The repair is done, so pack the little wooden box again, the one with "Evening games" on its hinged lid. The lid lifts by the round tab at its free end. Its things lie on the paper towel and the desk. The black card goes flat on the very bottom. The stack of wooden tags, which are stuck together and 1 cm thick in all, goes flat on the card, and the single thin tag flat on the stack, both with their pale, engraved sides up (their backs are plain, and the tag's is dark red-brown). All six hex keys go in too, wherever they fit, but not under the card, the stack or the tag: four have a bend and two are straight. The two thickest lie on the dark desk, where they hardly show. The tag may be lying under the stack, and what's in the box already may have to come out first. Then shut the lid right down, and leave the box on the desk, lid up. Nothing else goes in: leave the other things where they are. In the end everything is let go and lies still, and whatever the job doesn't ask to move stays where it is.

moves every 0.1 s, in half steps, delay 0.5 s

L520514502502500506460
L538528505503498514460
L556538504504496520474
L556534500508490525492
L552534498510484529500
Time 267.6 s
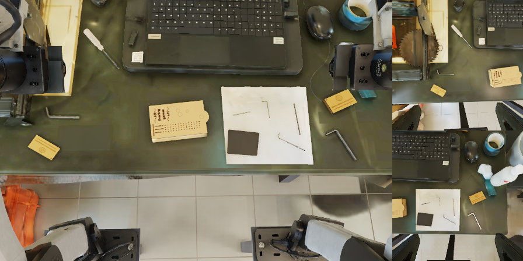C571 R575635325501588548600498502092 L439635323502587549600498500092

L528522500508482523500
L526522502510480523500
L533524509514482525500
L550534508512484527500
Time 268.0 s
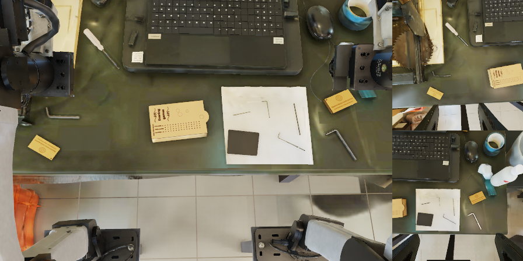C571 R575635325501588548600498502092 L448642325499588548600504495048

L529524508510482523500
L531528512512482523500
L539530515514482525500
L553538514514486527500
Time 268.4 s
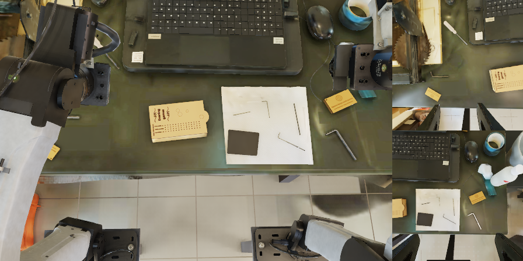C571 R575635325501588548600498502092 L457648324487586549598517496046

L537528513512486521500
L537526513514484521500
L545526515516486521500
L559534514516488525500
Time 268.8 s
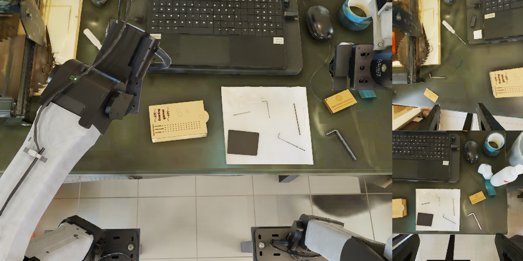C571 R575635325501588548600498502092 L466655325475583550596530499046

L545518515517488519500
L549508520521488516500
L558504524523490514500
L572516524523492518500
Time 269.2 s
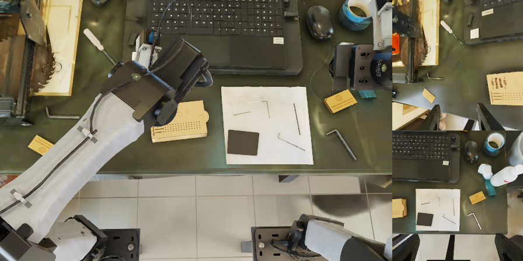C571 R575635325501588548600498502092 L474662326463578550591542502046

L557512520519492513500
L559514520522494506500
L566514523520496502500
L579524522518498501500
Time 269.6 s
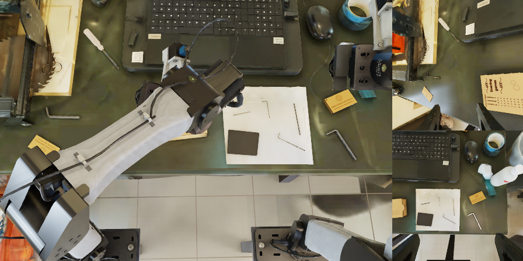C571 R575635325501588548600498502092 L483671326451572549584555504046

L561520517514498501500
L561522515514498499500
L567522517514500497500
L581532518512502495500
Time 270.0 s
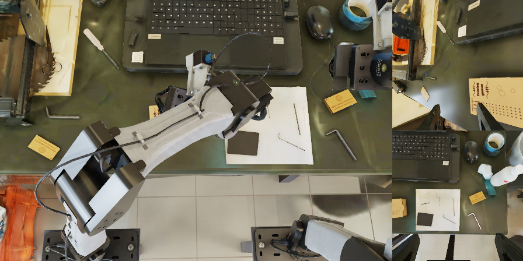C571 R575635325501588548600498502092 L491677328443565550578562508046

L561524513510502497500
L545528509508500497500
L535530509508500497500
L535536509506500498500
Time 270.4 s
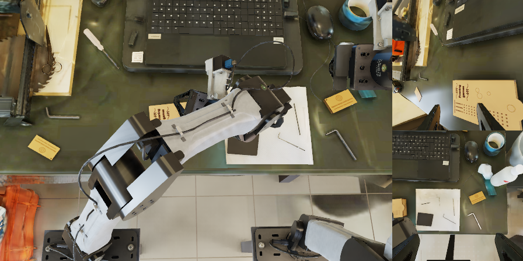C571 R575635325501588548600498502092 L501683329441562551576564509046

L535536509
L533526509506502496500
L529518508506502494500
L527514508506502494500
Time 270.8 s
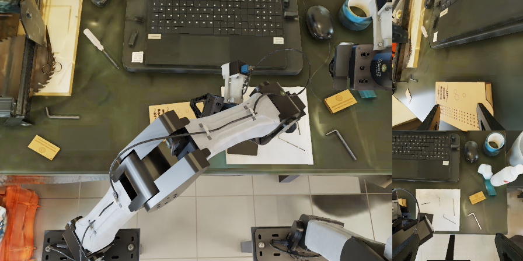C571 R575635325501588548600498502092 L508690330441561552576564510046

L525514508506502494500
L524516506506502496500
L522514506504502496500
L522516506504502496500
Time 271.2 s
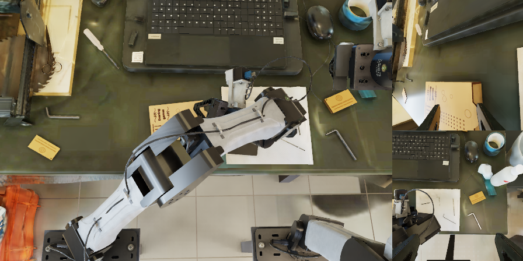C571 R575635325501588548600498502092 L510696330439560552574567509046

L522510506504500496500
L520506505504502496500
L522502506506502494500
L520498503506502494500
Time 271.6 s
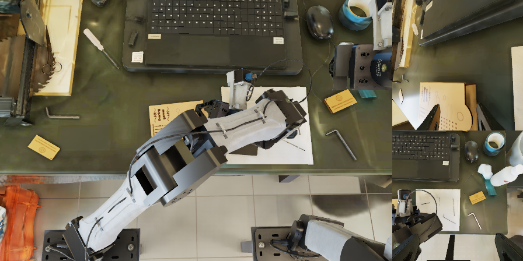C571 R575635325501588548600498502092 L511699331440561552574566509046

L518498503504502496500
L518498503504500496500
L518498505506500494500
L520500505506500494500
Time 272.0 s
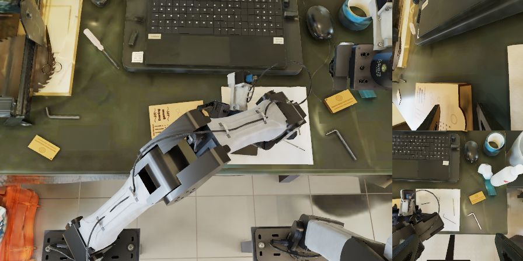C571 R575635325501588548600498502092 L512701331439560552574567509046

L518500505506502494500
L518500505506502494500
L516498503504502496500
L514498503
L516498503
L516498503
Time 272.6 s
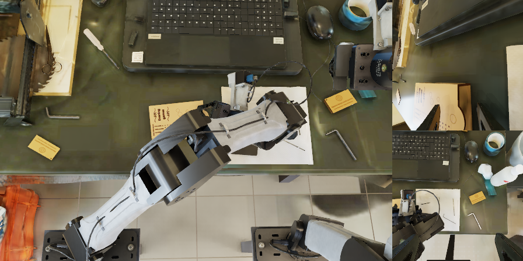C571 R575635325501588548600498502092 L512701331440561552574566509046

L516498503504502496500
L516498503504502496500
L516498503504502496500
L516498503504502496500
L514498503
L512498505
L506500504
L504500504
L504500504
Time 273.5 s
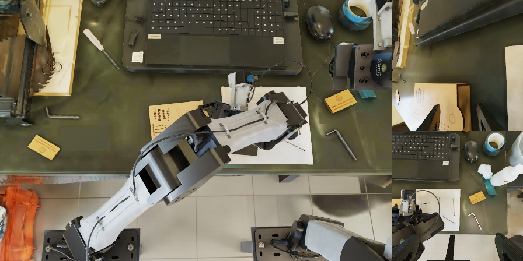C571 R575635325501588548600498502092 L513701331440561552575566509046

L504500502
L504500504
L504500504
L496500498
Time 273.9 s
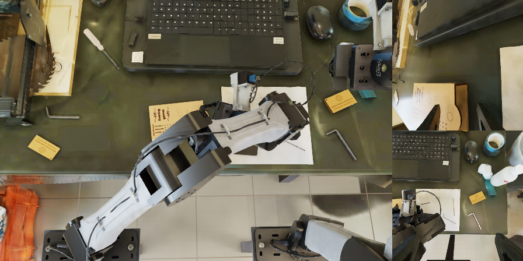C571 R575635325501588548600498502092 L514701331441561553575565509046

L489500491502502498500
L487500489
L479492486
L481482489502502500500
L479482488
L477482490
L477482492
L476482494
L480482497
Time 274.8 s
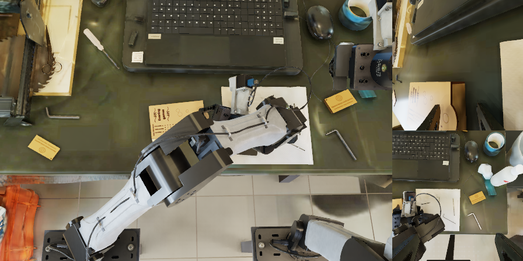C571 R575635325501588548600498502092 L513703330441560554575566509046

L484480497
L486480499
L488482499
L488482499
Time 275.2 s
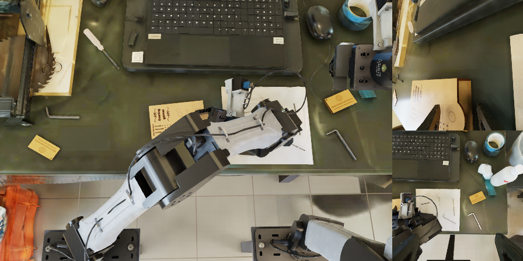C571 R575635325501588548600498502092 L510703329441560554575566509046

L488480499
L488480499
L488482501
L490482501
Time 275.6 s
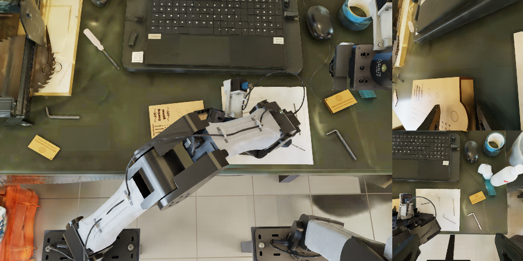C571 R575635325501588548600498502092 L510703329441560555575566509046

L488480499
L488482499
L488482499
L488480499
L488480499
L488482499
L490482501
L488482499
L488482499
L488480499
L488480499
L488482499
L490482501
L488482499
L488482499
L488480499
L486478499
L484476499
L482470501500502496500
L482462501500502494500
L482448501501500492500
L484442501501500488500
L480434500502498480500
L472428498500498476500
L462418499498498472500
L454414499498498468500
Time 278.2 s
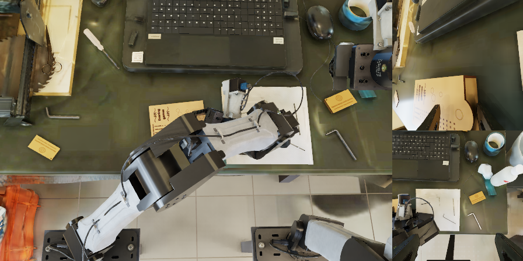C571 R575635325501588548600498502092 L509702328442560555575565508046

L442418496497498466500
L434424493497498464500
L424438492495500464489
L421448490495502464489
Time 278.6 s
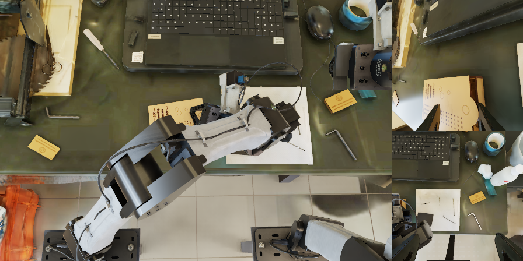C571 R575635325501588548600498502092 L508693328449565556582557508046

L413462487493504465486
L413472483493504465491
L411484481493506465494
L415492478493508465500
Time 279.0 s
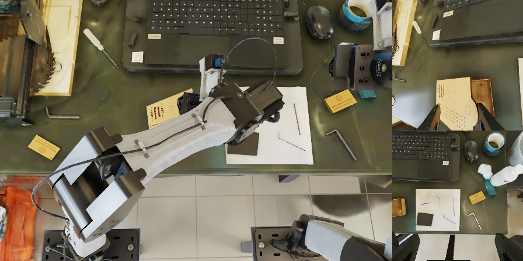C571 R575635325501588548600498502092 L501680328463574556592537512043

L420506476493510463500
L428514475493512461500
L438528473493516459500
L448534472493518455500
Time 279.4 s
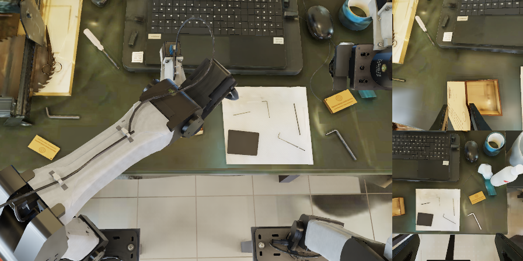C571 R575635325501588548600498502092 L488672328479580557598516515026

L454546470493520455507
L458554469493520453507
L470564468491522455511
L480570468491522455508
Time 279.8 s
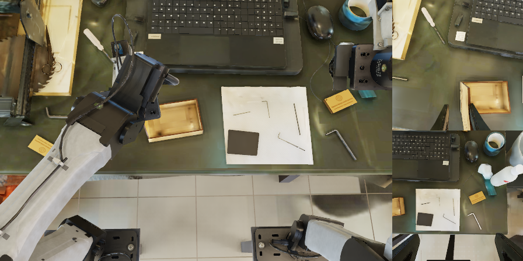C571 R575635325501588548600498502092 L472672327494582557598495517025

L496560474493522461500
R488520497494502502500 L498562476497520460505
R477538492486502501500 L496564478501518456500
R463558487480504502500 L498560476503516458500
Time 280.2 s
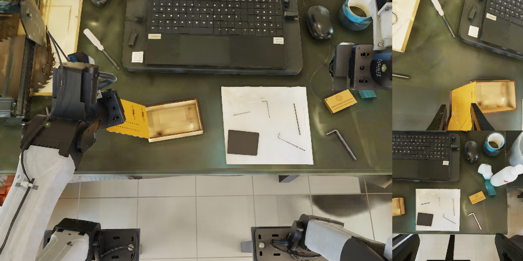C571 R575635325501588548600498502092 L459679325511583555595475519033

R459566487478508500500 L510550479505516462500
R459570485476512500500 L515540483509516467500
R477544492486512499500 L517524485508514475500
R476546494486512499500 L515518485506512478500
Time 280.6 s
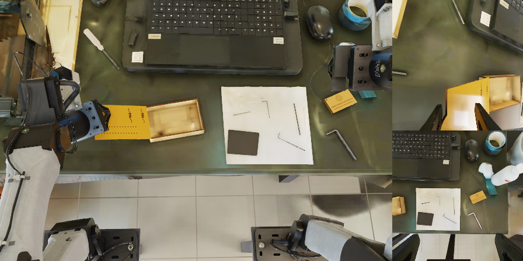C571 R574637325500589546600499503092 L453690323528581551589458519042

R470556494482512499500 L511512493509508481500
R461572489474510498500 L504516494509506481500
R474552494482510499500 L507512488505506482500
R474552494484510497500 L503506490505506486500
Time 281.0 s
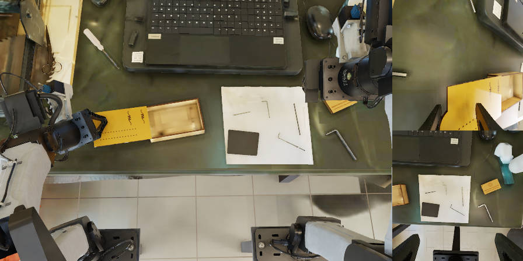C571 R566648322498594533600501503092 L451699321542576550581444517043

R468556494482510497500 L497500492507506488500
R459572489476510498500 L490498495507506490500
R474554494482510499500 L494494498509506493500
R473552492484510497500 L492480499510504497500
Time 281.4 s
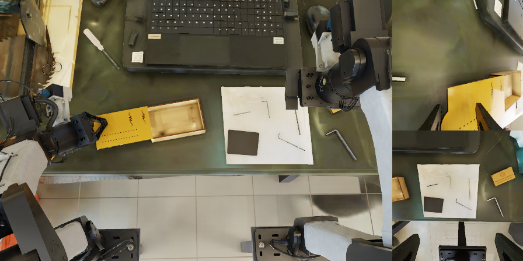C571 R560657320498598522600501501092 L450702322548572551577438514043

R464556493486510499500 L486472501510502499500
R455572489480508498500 L480462502510502501500
R471554490484508499500 L481462509514504501500
R469554490490508499500 L483448511516504503500
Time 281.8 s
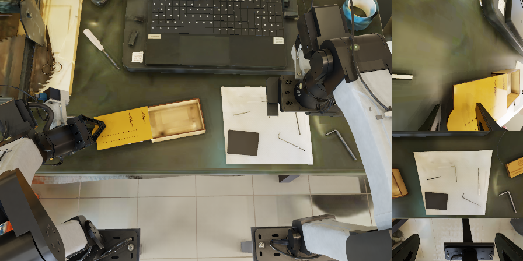C571 R554666318499599511600501499092 L449704321551569551575435513043

R461558491496508500500 L485436507514504501500
R453572484494508500500 L485424509514502501500
R467552485494508500500 L487436513518502501500
R475548486496510500500 L489438511516502501500
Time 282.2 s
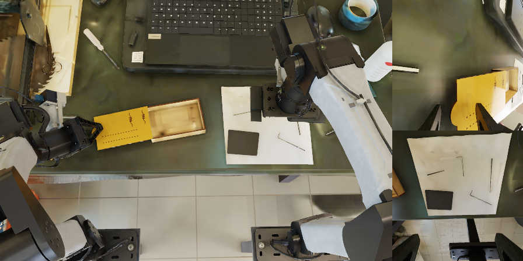C571 R549675316501600502600499497092 L448703319552570549574434514043

R479548492498508502500 L492440505512502499500
R479552488496506500500 L491436507514502499500
R481546489496506500500 L491440511516502499500
R483538491496506500500 L493448510514502499500
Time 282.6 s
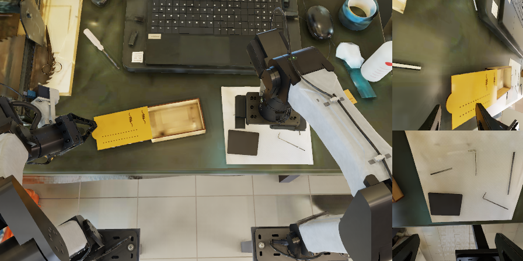C571 R542685315501600499600499496092 L446697319552570549574435514043

R488526493 L495458508514502499500
R490524493 L495460508514502499500
R490522495 L498460506514502499500
R490524493 L495458508514502499500
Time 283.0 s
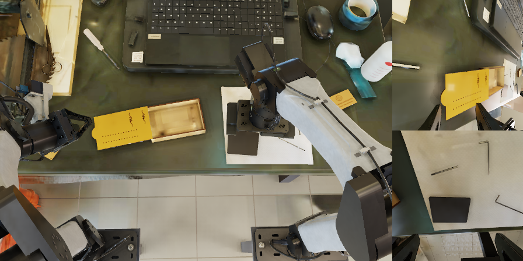C571 R539692314501600499600499493092 L444691319552570548574434515043

R492524493 L495460508514502499500
R492524493 L495460508514502501500
R492524495 L498460506514502499500
R492518493 L498464506514500499500
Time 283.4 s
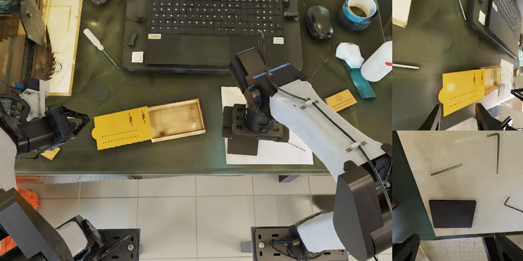C571 R538696314501600499600499492092 L444689319553570548574434515043

R494512494 L498468506514500499500
R494508496 L500470506514500499500
R494506498 L500472506514500499500
R494506498 L500472506512500499500
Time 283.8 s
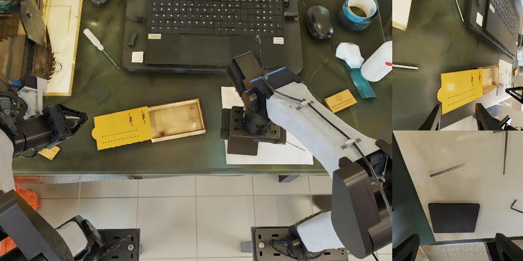C571 R537699314501600499600499491092 L444687319553570548574434514043

R494506498 L500472506512500499500
R494506498 L500474506512500499500
R494506498 L500474506512500499500
R496506498 L500474506512500499500
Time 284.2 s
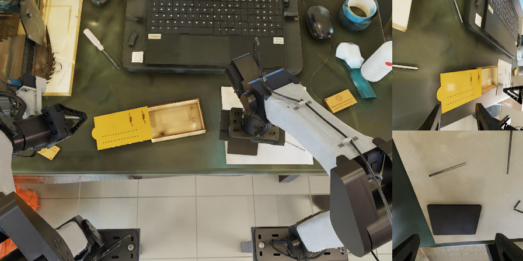C571 R537700313501600498600499491092 L443686319553570549574434514043

R498504498 L500474506512500499500
L500474506512500499500
L500478504510500499500
L500484504508502499500
L500490502
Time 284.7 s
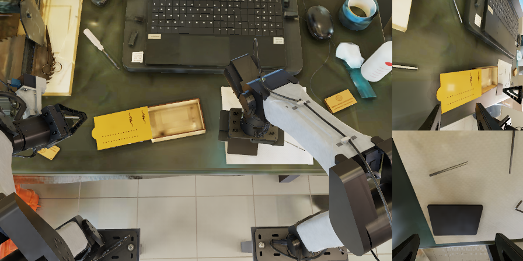C571 R537700313501600498600499491092 L443686319553570549574434514043

L500494502
hold
hold
hold
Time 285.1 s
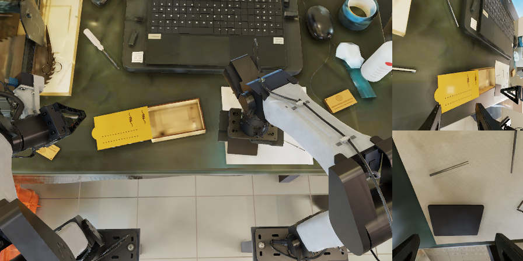C571 R536701313501600498600499491092 L443683320553568551574434511043

R504514506
R505528510
R508526507
R508526501
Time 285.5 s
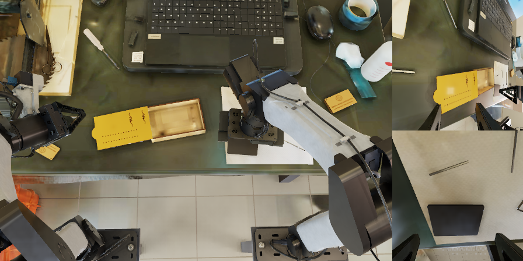C571 R536701313501600498600499491092 L443683320553567552574433510043

R506522502
R508522503
R508520499498500498500
R508516497496500498500
R508514497
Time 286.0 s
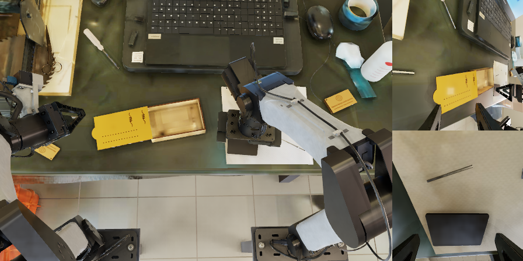C571 R536705314501600498600499491092 L443682320553566552574433509043

R510518495494500498500
R511524493492500495500
R511528491490500495500
R513532489488500495500
